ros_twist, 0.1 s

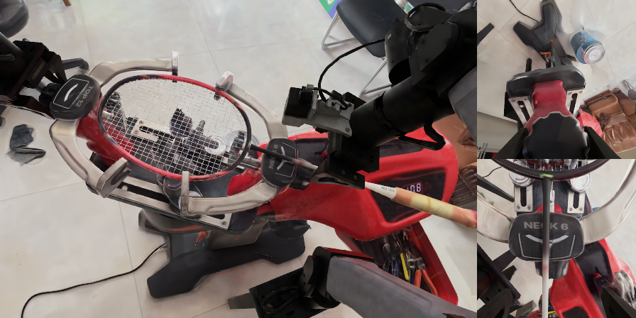R 191 -271 1104, 20 20 -96, 84 -54 6, 92. L 453 119 1023, -6 -35 -93, 81 -56 16, 59. Camera 47 -6 1479, 39 -30 -87, -34 -92 17

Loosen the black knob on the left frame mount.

right_twist: {linear: {x: 0.000, y: 0.000, z: 0.000}, angular: {x: 0.00, y: 0.00, z: 0.00}}
right_gripper: {position: 0.092}
left_twist: {linear: {x: -0.003, y: -0.002, z: 0.001}, angular: {x: -0.02, y: -0.02, z: 0.03}}
left_gripper: {position: 0.048}
